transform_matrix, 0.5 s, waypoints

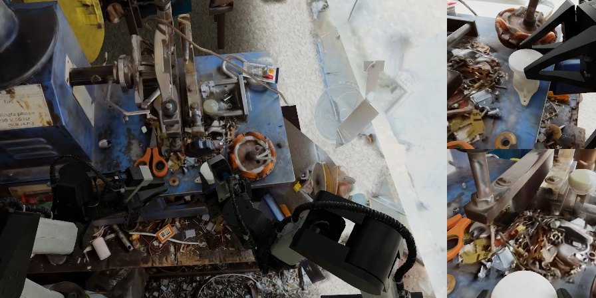R 301 18 47, 85 44 -29, 46 -89 -1, 44. L 266 129 55, 36 -88 -32, -92 -38 1, 11. Camera -10 6 904, 39 -2 -92, -3 -100 1
right matrix: 0.258 0.460 0.849 0.301 0.126 -0.888 0.443 0.018 0.958 -0.007 -0.287 0.047; gripper: 0.044
left matrix: 0.131 -0.924 0.359 0.266 -0.289 -0.382 -0.878 0.129 0.948 0.011 -0.317 0.055; gripper: 0.011

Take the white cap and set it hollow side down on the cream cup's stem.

right matrix: 0.256 0.460 0.850 0.301 0.125 -0.888 0.443 0.019 0.959 -0.007 -0.285 0.043; gripper: 0.039
left matrix: 0.131 -0.924 0.360 0.266 -0.288 -0.383 -0.878 0.129 0.949 0.012 -0.316 0.055
